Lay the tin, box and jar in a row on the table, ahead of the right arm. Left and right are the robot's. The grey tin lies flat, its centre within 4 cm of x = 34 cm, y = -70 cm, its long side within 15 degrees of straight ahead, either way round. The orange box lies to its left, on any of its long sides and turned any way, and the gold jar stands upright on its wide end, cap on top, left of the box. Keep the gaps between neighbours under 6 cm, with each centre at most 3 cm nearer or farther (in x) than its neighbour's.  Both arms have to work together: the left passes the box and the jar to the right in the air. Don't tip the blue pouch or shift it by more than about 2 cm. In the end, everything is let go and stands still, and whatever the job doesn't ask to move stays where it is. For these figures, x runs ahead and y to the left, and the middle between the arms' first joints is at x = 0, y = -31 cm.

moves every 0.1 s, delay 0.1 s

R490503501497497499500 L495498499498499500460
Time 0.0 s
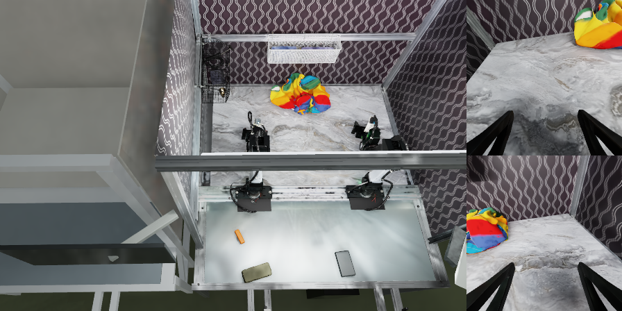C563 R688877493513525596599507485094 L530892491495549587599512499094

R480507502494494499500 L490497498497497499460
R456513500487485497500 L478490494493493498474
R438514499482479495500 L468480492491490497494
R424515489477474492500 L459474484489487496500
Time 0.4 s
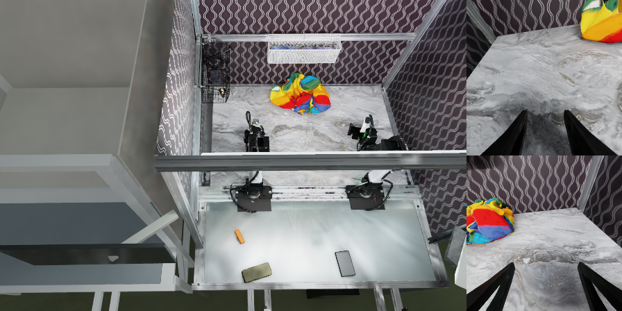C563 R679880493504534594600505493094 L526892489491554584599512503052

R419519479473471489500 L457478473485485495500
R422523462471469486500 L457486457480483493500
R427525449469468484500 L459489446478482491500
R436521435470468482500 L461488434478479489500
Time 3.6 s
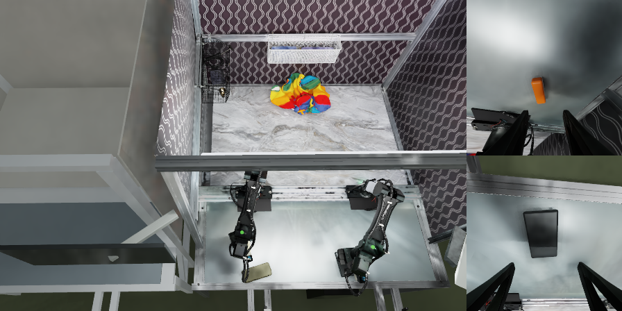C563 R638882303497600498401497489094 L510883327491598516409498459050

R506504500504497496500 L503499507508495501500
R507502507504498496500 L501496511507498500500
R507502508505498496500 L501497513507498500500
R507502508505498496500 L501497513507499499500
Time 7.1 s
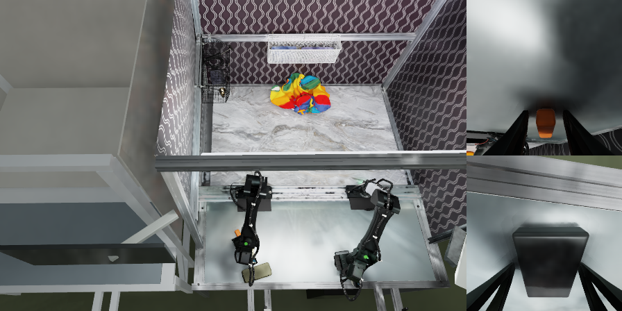C563 R639899304500600501401500486094 L512899329488597522411500454050

R500500501500500500494 L500500501500500499494
R500500501500500500494 L500500501500500499494
R500499500500500500488 L500500501500500499488
R499499499500500500488 L500499500500500500488
R499498499500500500488 L500499500500500500488
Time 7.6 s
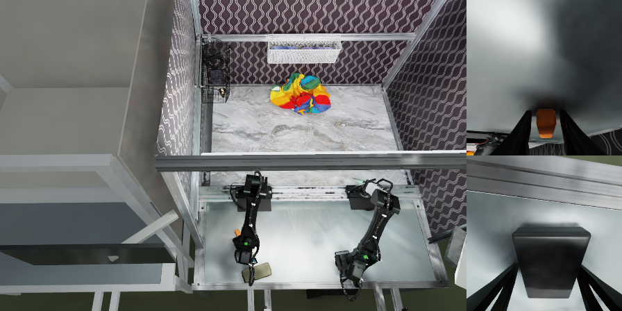C563 R639900304500600501401500486079 L512900329488597523411500454035

R499498499499500500488 L500499500500500500488
R499498499499500500488 L500499500500500500488
R500498498500500500488 L500499500500500500488
R500498499500500500488 L500499500500500500488
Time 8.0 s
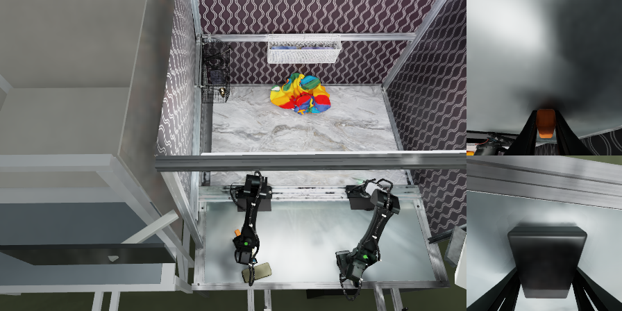C563 R639900304500600501401500487068 L512900329488597523411500454023

R500498498500500500494 L500499500500500500494
R500498499500500500494 L500499500500500500494
R500498499500500500494 L500499500500500500494
R501498499500500501504 L500499500500500500504
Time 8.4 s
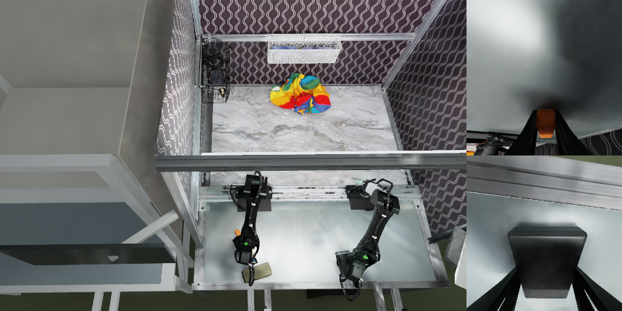C563 R639900304500600501401501487068 L512900329488597523411500454022

hold
hold
hold
R499491500 L500492500
R499483500 L500484500
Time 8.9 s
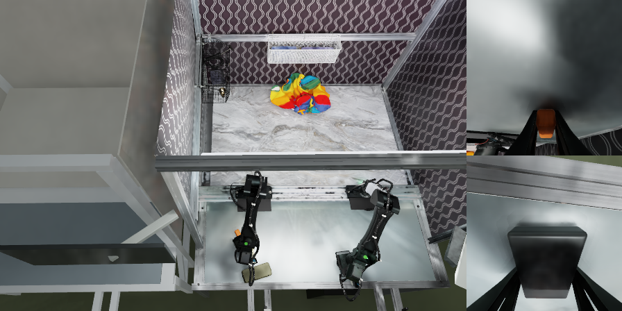C563 R639900304500600502401501487068 L512899329488597523411500454023

R499465507499501501500 L495466503497503500500
R499450515 L489450505494506500500
R498440537498506501500 L475441520488516501500
R494432554496510502500 L463441534484525501500
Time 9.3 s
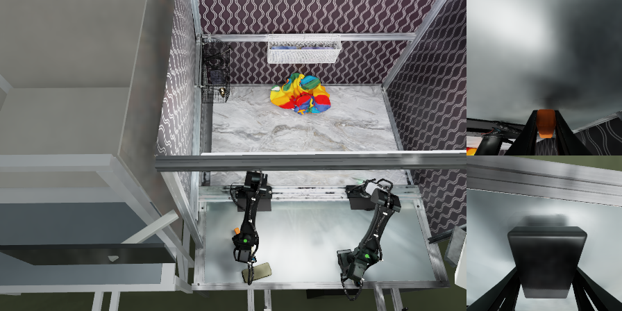C563 R639891306501600502401501488068 L509888330489598518409498459023

R489440575496516502500 L458449553482535502500
R489453587498519501500 L460459564481539503500
R491471591500523501500 L469469569480542505500
R493479590500525501500 L474474569479543507500
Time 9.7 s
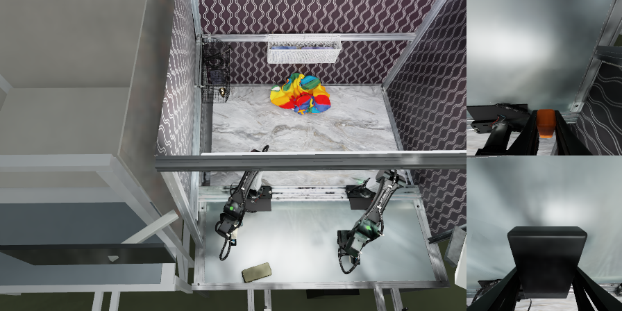C563 R634874331499600498400499509068 L494872351489599501401489502023

R497487590499528501500 L482481566480544510500
R499490590498530502500 L486485564481544512500
R505497590499534502500 L493491560484545513500
R510501588499537502500 L495493558485546513500
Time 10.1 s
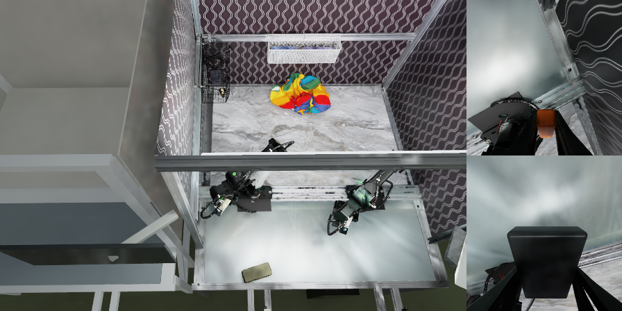C563 R632869361497600497410498543068 L489867376474596491418483554023

R514506585500542502500 L497496555488546512500
R515509582500545501500 L497497555491547511500
R514509577500547501500 L498495554494547509500
R512508573500549500500 L498492556495548508500
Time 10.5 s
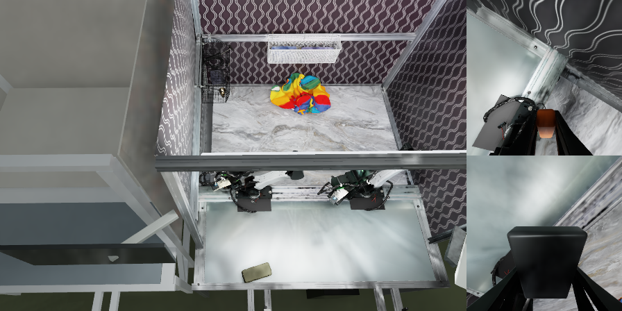C563 R636871390494600498443498582068 L491866396462592502461482590023

R512506568500549500500 L499482559496548509500
R514505566500549500500 L499473561497548510500
R520504564500549500500 L498456564498545513500
R524504563500549500500 L496445567500543515500
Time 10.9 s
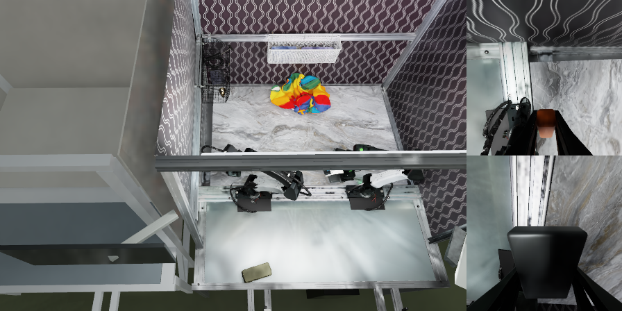C563 R640871414495600501499499600068 L495861416465592520517486598023

R529504564500548499500 L498437569502539516500
R531503566500548499500 L499434568503534516500
R536501569501548501500 L503433567505529516500
R540501572503547501500 L506433567506527516500
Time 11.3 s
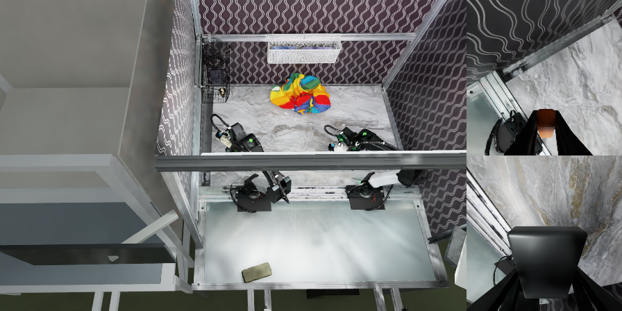C563 R652873435499600500554501584068 L497842438467588535558490581023

R548504570503545501500 L510434567508523515500
R552506569502542500500 L512435568509521515500
R558510566502539500500 L514434568511518515500
R561513564503536500500 L515435569512515515500
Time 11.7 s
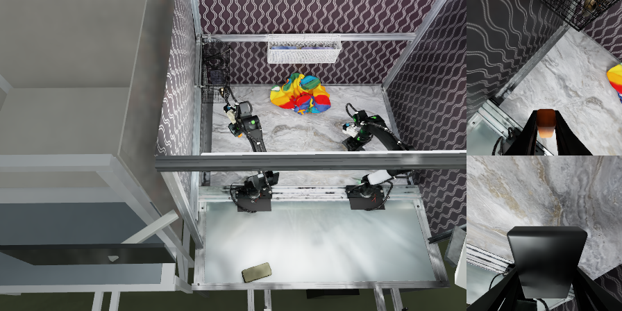C563 R670875456500600498589501546068 L503824460469583547578494562023

R563520559503531500500 L512437570513511515500
R563524557502528500500 L509438570514508514500
R556532552502522500500 L498443566515502514500
R548537548502518499500 L489446561516498513500
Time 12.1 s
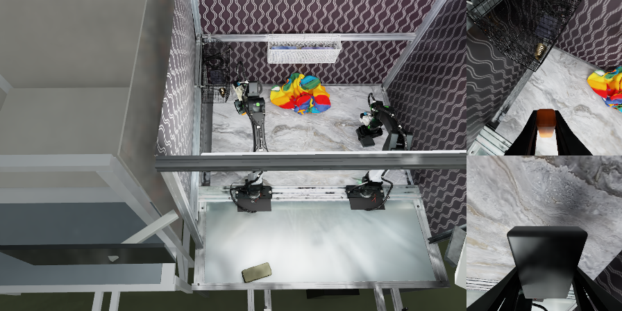C563 R691883474500600496599501512068 L508808483467574559586498551023

R530537533503511499500 L484458545513496511500
R517534522504506499500 L483467532511495510500
R507524513504503499500 L488478516508496507500
R504519508504501499500 L491482508507497505500
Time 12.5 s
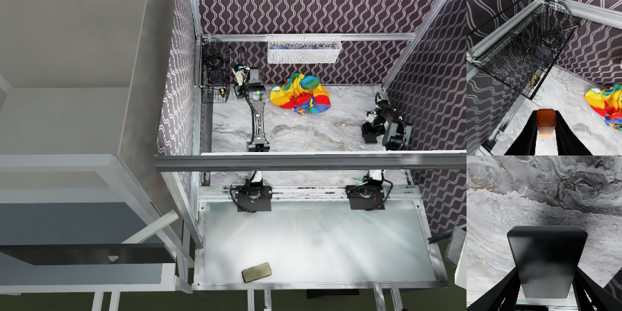C563 R699894482500600497600500503068 L505801495459567562584501554023

R503518503 L494484505507499504500
R502517500 L496484506507499504500
R502514500 L497484507507500503500
R502512499 L497484507507500503500
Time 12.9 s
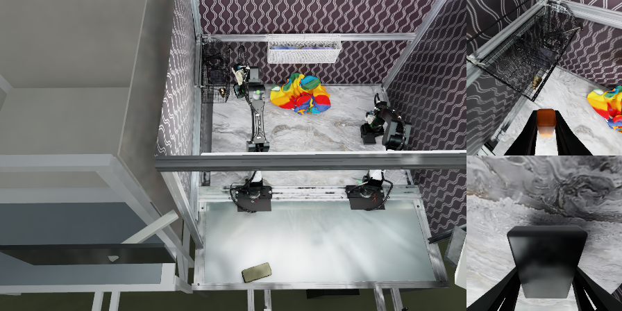C563 R699897483500600498600500503068 L504800494458567562584502554023

R502509499 L497485507507500502500
R501508498 L498488508506500502500
R501506498 L499492507505500501500
R501506497 L499494506504500501500
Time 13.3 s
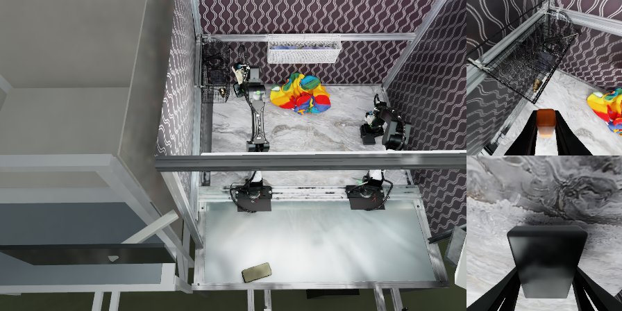C563 R699898483500600499600500503068 L504797495457563564584502554023

R501506497 L500497504
R501506497
R501505497
R501503499 L500503499
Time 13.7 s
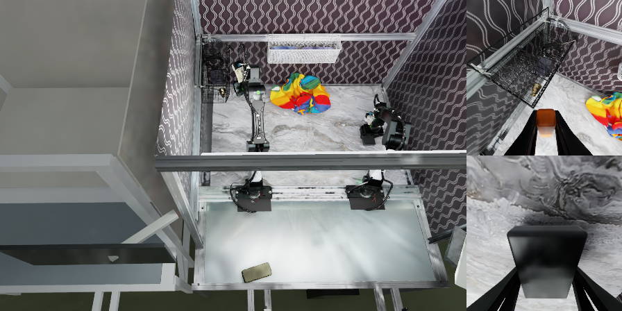C563 R699899483500600498600500503068 L503796497456561566584501555023

L500502498
L501501498
L501499498
L501499498
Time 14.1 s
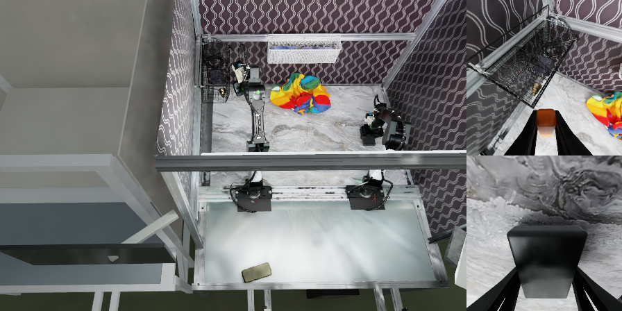C563 R699900483500600499600500502068 L503797497457562566584501555023

L500499498
L500499498
L500499498
L496497501501498501490
L492496505502497501490
L481492514505493504490
L471489524508489506490
L461498530506487506490
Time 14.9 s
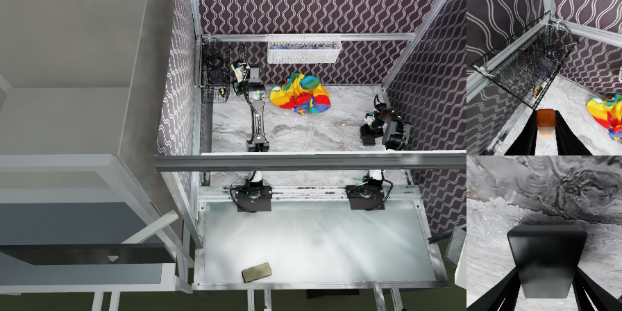C563 R699900483500600499600500502068 L500794498452558566582501558022

L458506532504486506490
L461520526498488504490
L466529522494490502490
L473533517492493500490
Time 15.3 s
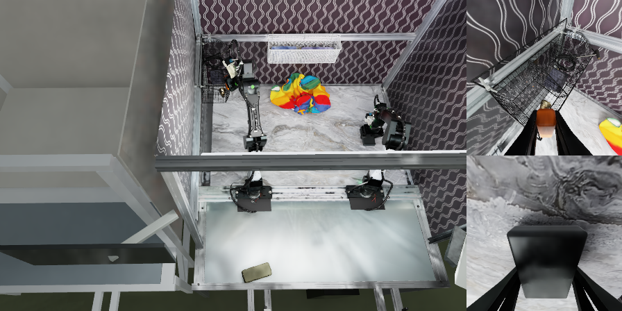C563 R699900483500600499600500502068 L490798506443556560575504567022

L479534515491495499490
L486530510491496499490
L491526507491497499490
L494524502491498499490
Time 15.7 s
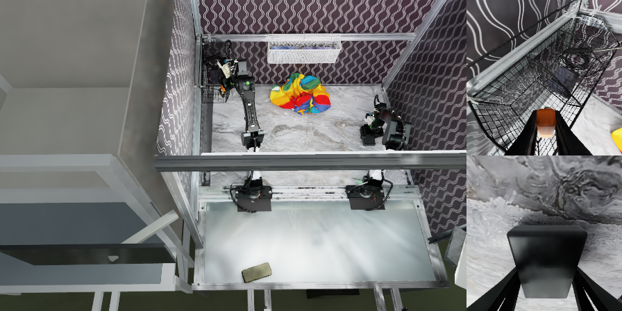C563 R699900483500600499600500502068 L484808511441561553571509569022

L495522499491498499490
L496521498492498499490
L496520499493498499490
L495519500494498499490
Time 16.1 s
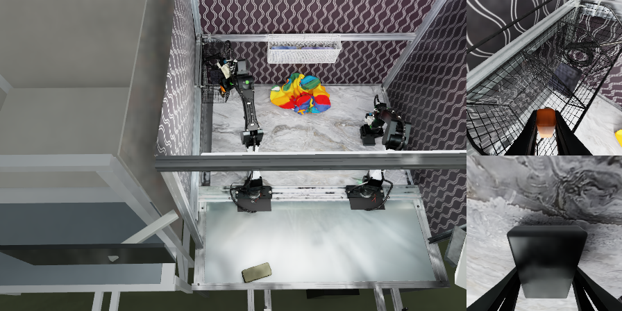C563 R699900483500600499600500502068 L484811512441563550571512569022

L494513501496497500490
L492507503498496501490
L490506504499495502490
L489508505499495503490
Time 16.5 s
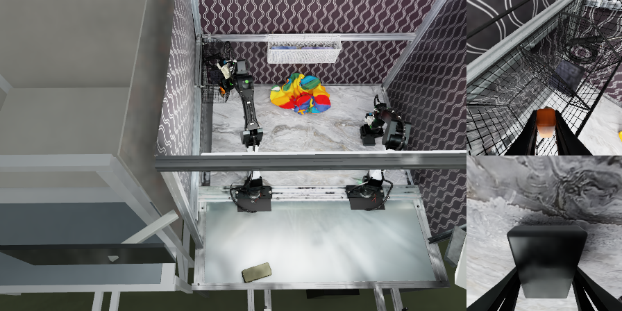C563 R699900483500600499600500502068 L483812513440563549570513570022

L489511503498494502490
L489511505499494503490
L488508506501493503490
L487507509502493503490
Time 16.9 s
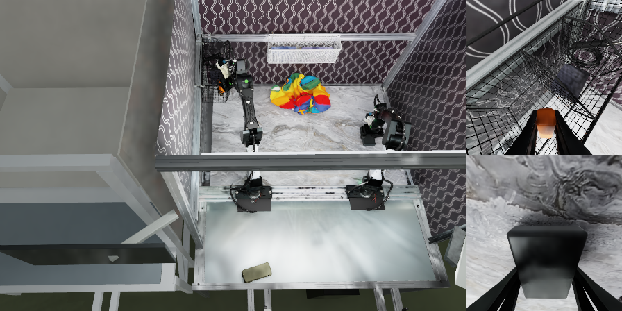C563 R699900483500600499600500502068 L481814514436561547567515572022

L487504509503492504490
L486503511505492504490
L486503512505492505490
L486503512505492504490
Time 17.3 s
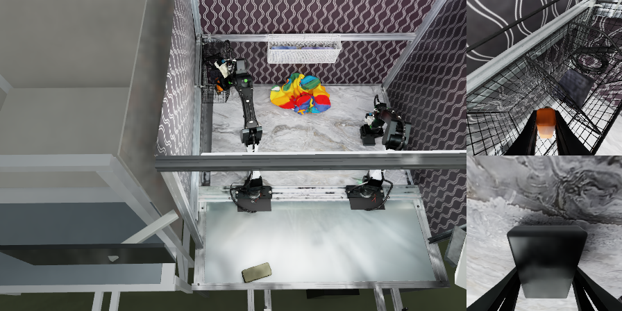C563 R699900483500600499600500502068 L478813516431556546563515576022

L487503511505492504490
L489504510504493503490
L490504508503494503490
L493505506502495502490
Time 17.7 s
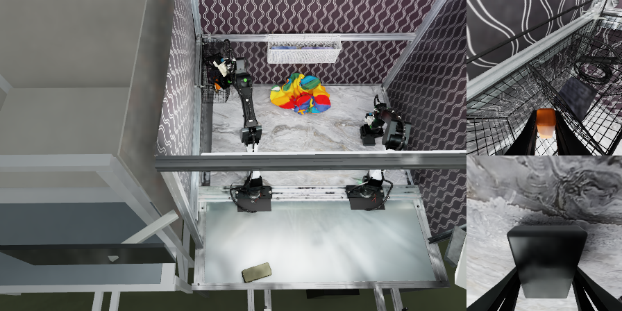C563 R699900483500600499600500502068 L476812518427552544559514580022

L494506505501496501490
L496507505501497500490
L496507505
L497508505
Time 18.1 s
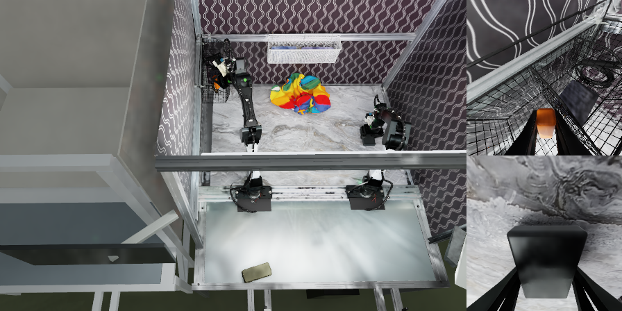C563 R699900483500600499600500502068 L475812518426551544557513581022

L497508504
L497508503
L498507502
L499507502
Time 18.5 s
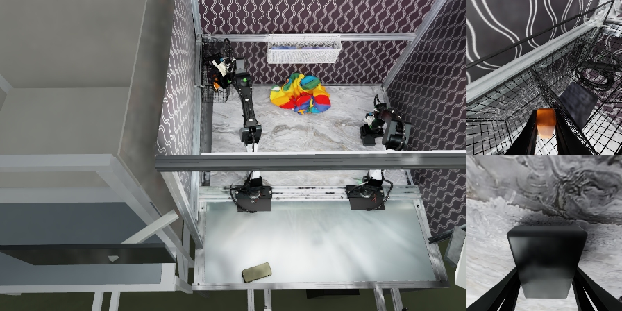C563 R699900483500600499600500502068 L475812519425550544556512582022

L499507501
L500504499
L501500498
L501500498
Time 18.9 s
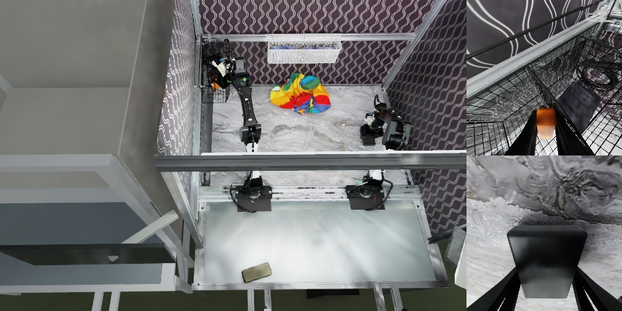C563 R699900483500600499600500502068 L474814520425550543555513582022

L501500498
hold
hold
hold
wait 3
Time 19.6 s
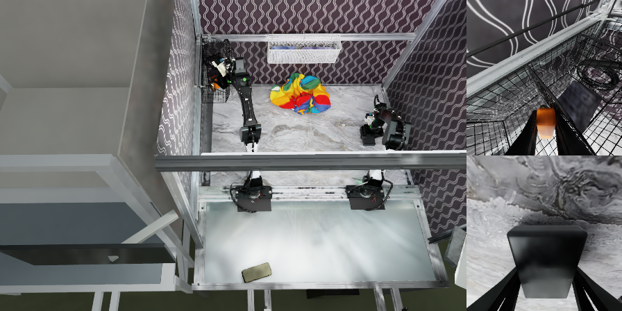C563 R699900483500600499600500502068 L475814519425551542555513582022

L500498499
L500497499
L501494498
L503492498
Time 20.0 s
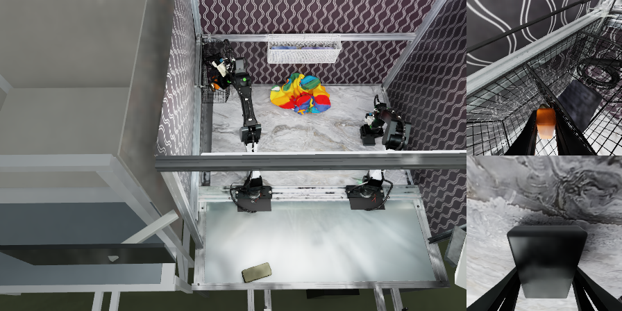C563 R699900483500600499600500502068 L475815519425552542556514582022

L506487497503501501490
L509486498504502501490
L514484498504503501490
L518468496509504502490
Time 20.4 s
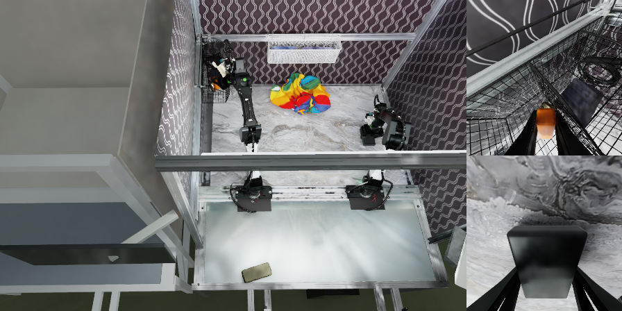C563 R699900483500600499600500502068 L475815518426553541556515581022

L525451492514505503490
L530441488517506503490
L532436486519507503490
L532438486519507503490
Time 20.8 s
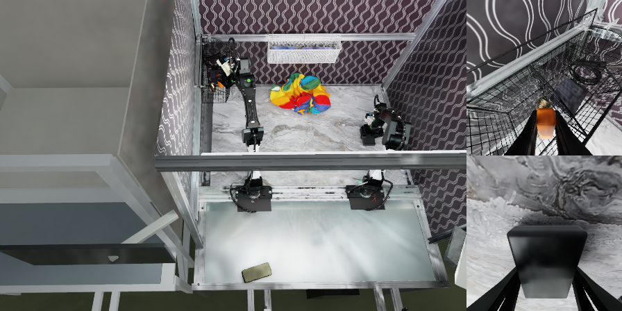C563 R699900483500600499600500502068 L483803515428547550560508579022

L532449486515509501490
L532458485511511499490
L531478479502515496490
L532495472494518493490
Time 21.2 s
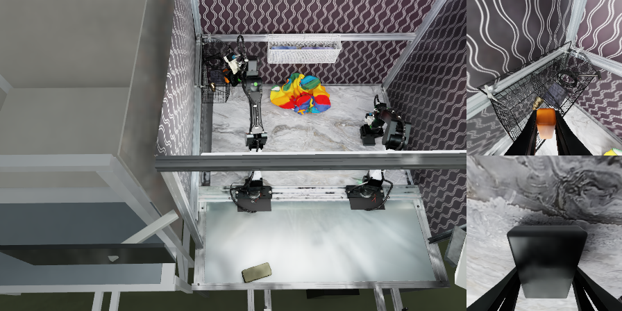C563 R699900483500600499600500502068 L491792511432542560566500575022

L531509464488520491490
L532515463485521490490
L527516471487518491490
L522514480489514493490
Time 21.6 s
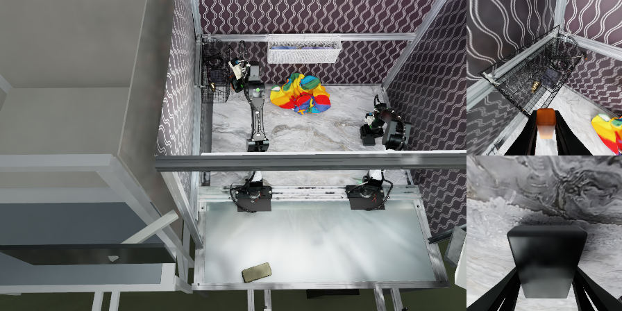C563 R699900483500600499600500502068 L500794499449555566579500561022

L514511489493509495490
L508506494496506498490
L505501497499504499490
L503496497
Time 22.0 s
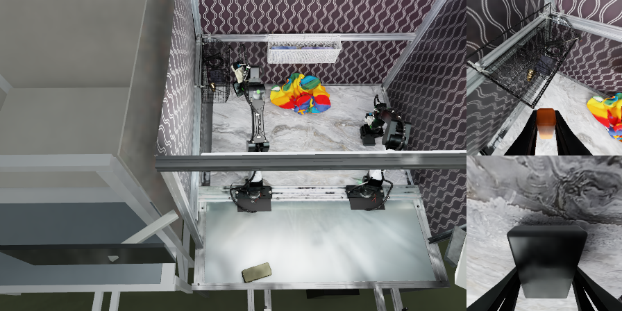C563 R699900483500600499600500502068 L503799497456563564583501556022

L502492497
L501492497
L501493498
L500494499
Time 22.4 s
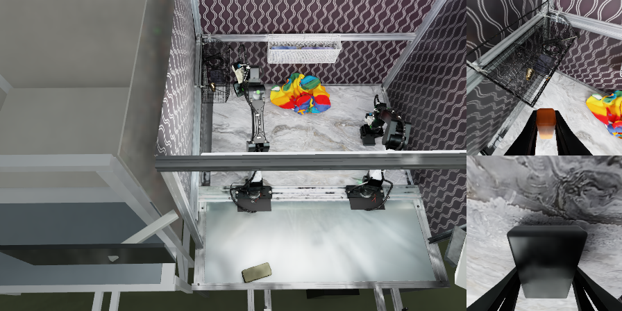C563 R699900483500600499600500502068 L504797496457562565584501554022

L500497501
L500498502
L500499502
L500499502
L500499502
L500499502
L500499502
L500499502
L500499502
L500499502
hold
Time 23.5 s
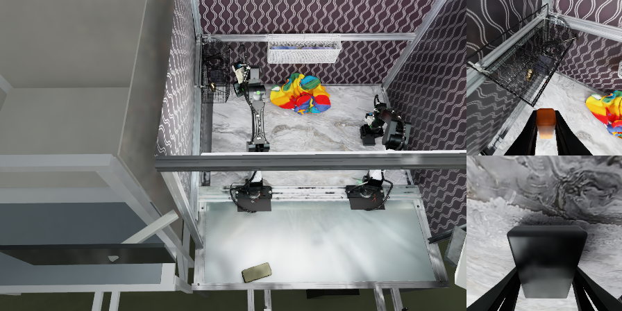C563 R699900483500600499600500502068 L504797496457562566584501554022

hold
hold
R500500500500500500520 L508501505500504499490
R500499500500500500520 L517503510500509499490
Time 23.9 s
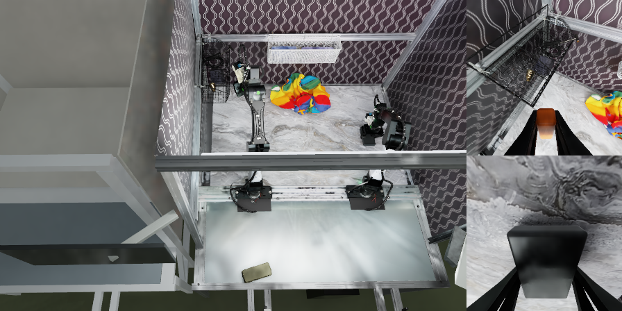C563 R699900483500600499600500502072 L504797496457562566584500554022

R500498499499500500513 L539507520501521497490
R499497499 L558511528501532496490
R499486498 L578513530502542495490
R499476496 L588507528505547495490
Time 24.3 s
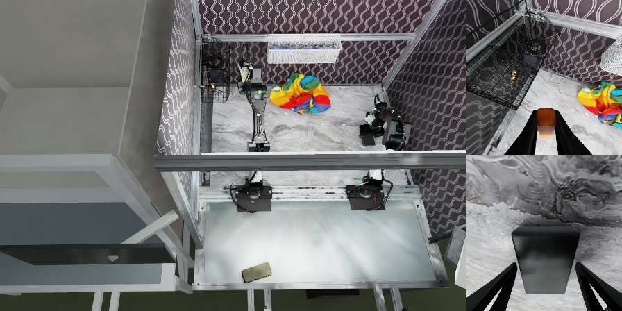C563 R700898484500600500600500502087 L517801503477564573595497532022

R493462499501498502500 L595501520509551495490
R487451501503496504500 L598496513512552495490
R468444510511489509500 L599493502514554495490
R452443517517482514500 L600490494516555494490
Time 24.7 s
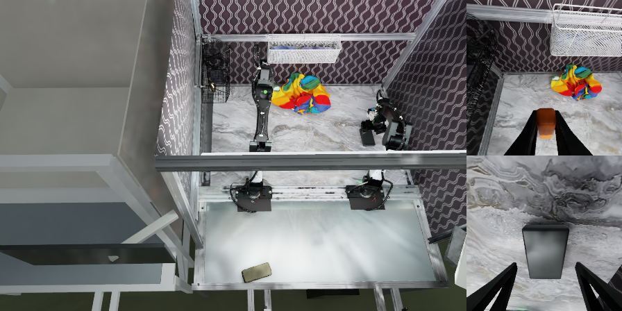C563 R698887487498600504600502503087 L544805509517560578598491484022

R433445521522474519500 L598488483518555494490
R424447523524470521500 L597487474520556493490
R421444520527468522500 L592486462522556492490
R421438519530467523500 L587484454523556491490
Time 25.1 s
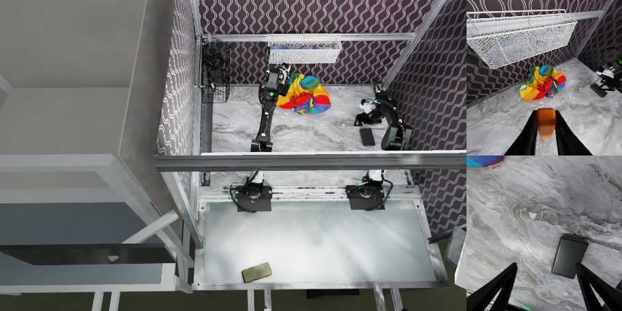C563 R681875492480596518595515526087 L569807505554551567581490442022

R421432513532466523500 L579483443525555489490
R422427509533466523500 L573482436526555488490
R423424501533465523500 L561484430525553487490
R425421494534465523500 L553484428525551486490
